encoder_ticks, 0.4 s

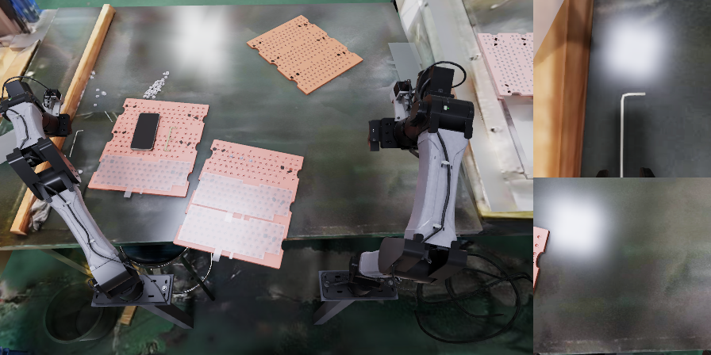R joints -14 76 99 -85 -5 -12, 273 -358 307, 47 -1 -88, -1 -100 0, 92. L joints 33 147 139 -59 11 28, 509 606 65, 43 6 -90, 6 -100 -4, 19. Camera -194 -45 932, 51 -2 -86, -2 -100 1
1894,2917,3172,1086,1992,1916,92,2428,3715,3633,1382,2173,2364,19

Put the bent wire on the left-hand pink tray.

1894,2917,3172,1086,1992,1916,92,2438,3752,3646,1361,2188,2377,19
